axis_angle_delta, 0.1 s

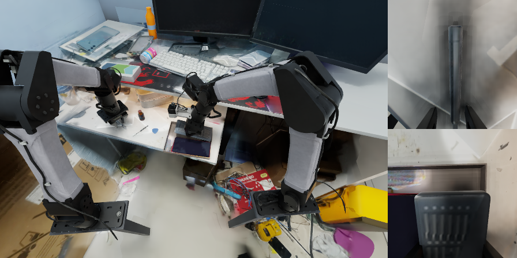R 308 -12 36, 8 33 -94, 97 -24 0, 60. L 372 302 14, 6 8 -99, 68 -73 -2, 34. Camera -89 14 578, 59 -7 -81, -7 -100 3

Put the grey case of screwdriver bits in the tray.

right position: 0.9 -0.1 0.1; rotation: -0.05 -0.97 -0.22 0.5; gripper: 1.9
left position: 0.3 -0.2 -0.5; rotation: -0.37 -0.66 -0.66 1.5; gripper: 3.3
